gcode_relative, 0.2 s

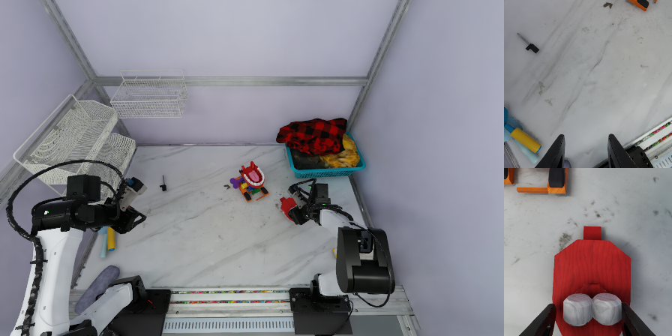R 321 -263 50, 47 29 -83, 54 -84 2, 59. L 205 283 251, 43 -25 -87, -50 -87 0, 39. Camera -105 -70 883, 62 -1 -79, -1 -100 1

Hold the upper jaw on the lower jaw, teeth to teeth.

T1 G91 G1 X0.0 Y0.0 Z0.0 A0.0 B0.0 C0.0 S59.1
T2 G91 G1 X0.0 Y0.0 Z0.0 A0.0 B0.0 C0.0 S38.4
